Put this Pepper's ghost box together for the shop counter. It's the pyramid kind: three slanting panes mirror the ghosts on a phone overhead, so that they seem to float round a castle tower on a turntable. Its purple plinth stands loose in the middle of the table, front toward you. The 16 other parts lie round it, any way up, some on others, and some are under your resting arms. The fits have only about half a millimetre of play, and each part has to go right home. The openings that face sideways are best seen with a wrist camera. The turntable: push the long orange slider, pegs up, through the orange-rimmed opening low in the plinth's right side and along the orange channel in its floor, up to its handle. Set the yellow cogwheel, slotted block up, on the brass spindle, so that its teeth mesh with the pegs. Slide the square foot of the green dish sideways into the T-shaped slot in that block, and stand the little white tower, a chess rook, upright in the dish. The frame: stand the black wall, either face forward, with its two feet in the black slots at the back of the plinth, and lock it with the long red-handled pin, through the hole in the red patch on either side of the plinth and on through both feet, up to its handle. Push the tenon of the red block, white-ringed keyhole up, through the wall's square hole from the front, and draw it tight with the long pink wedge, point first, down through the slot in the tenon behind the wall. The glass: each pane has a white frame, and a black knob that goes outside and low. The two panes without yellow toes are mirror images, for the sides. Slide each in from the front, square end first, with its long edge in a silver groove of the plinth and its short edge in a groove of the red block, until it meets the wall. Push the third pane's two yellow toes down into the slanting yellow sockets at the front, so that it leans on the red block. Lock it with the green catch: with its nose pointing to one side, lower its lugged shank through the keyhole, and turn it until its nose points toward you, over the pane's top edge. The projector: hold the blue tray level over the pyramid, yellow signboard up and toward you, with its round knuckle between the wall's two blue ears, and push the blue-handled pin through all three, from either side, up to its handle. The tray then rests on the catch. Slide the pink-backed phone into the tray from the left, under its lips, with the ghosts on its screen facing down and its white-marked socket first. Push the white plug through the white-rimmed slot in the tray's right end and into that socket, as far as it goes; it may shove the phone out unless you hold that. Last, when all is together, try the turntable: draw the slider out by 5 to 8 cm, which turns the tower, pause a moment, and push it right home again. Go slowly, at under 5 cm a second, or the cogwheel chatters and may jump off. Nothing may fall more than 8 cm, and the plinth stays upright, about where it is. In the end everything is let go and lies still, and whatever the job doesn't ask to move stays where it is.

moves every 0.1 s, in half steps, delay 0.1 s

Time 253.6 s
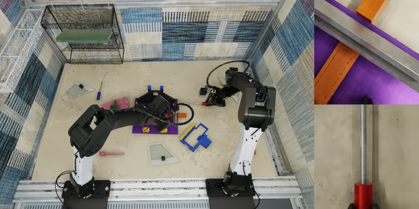C559 R562721384449586505504497600016 L508722358541588525551501414000

R452498500499498510490 L487520489493498508500
R448498502499498510490 L487520489493498508500
R444498498497498510490 L487520489493498508500
R446498498497498510490 L487520487493498508500
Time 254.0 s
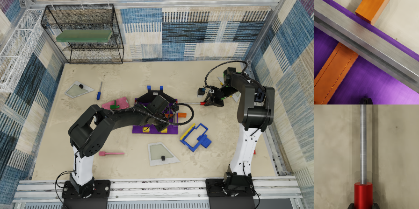C559 R560721385449586505504496600016 L508722358541588525551501414000

R444498498497500510490 L487520487493498508500
R444498496497500512490 L487520487493498508500
R440500495495500512490 L485522487493498508500
R436500495495500512490 L485522487493498508500
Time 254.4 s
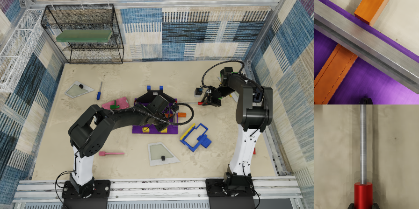C559 R556720385450586506503495600016 L509722358541588526551501414000

R440500495493500511490 L485522487493498509500
R444502494493500511490 L485520487493498509500
R446502494493500511490 L483522487493498509500
R452502496495502510490 L483522489493498509500
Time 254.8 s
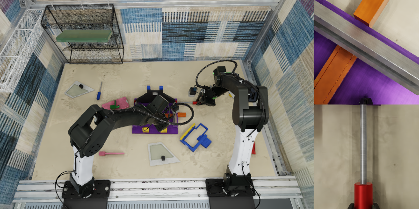C559 R548720385449586506503494600016 L509722358541587526551501414000

R456502495495502510490 L483522489493498509500
R470504500495500510490 L483520489493498509500
R474506504495498512490 L483522487493498509500
R474508498495498512490 L485522487493498509500
